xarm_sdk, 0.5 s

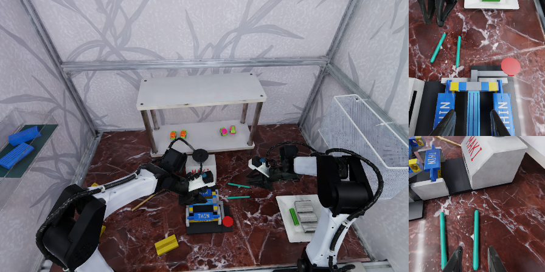R 360 -194 63, 20 81 -55, 97 -25 -2, 25. L 264 6 122, 0 -71 -70, -100 -1 1, 38. Camera -116 22 828, 70 -4 -72, -6 -100 0
right.set_servo_cartesian([359.6, -193.6, 62.9, -178.1, -56.9, 73.6])
right.set_gripper_position(237)
left.set_servo_cartesian([263.7, 6.1, 121.6, 179.1, -45.4, -88.8])
left.set_gripper_position(362)

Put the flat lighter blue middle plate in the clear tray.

right.set_servo_cartesian([359.2, -193.6, 62.6, -177.9, -56.9, 73.5])
right.set_gripper_position(251)
left.set_servo_cartesian([266.9, 3.7, 102.6, 180.4, -45.0, -89.7])
left.set_gripper_position(356)
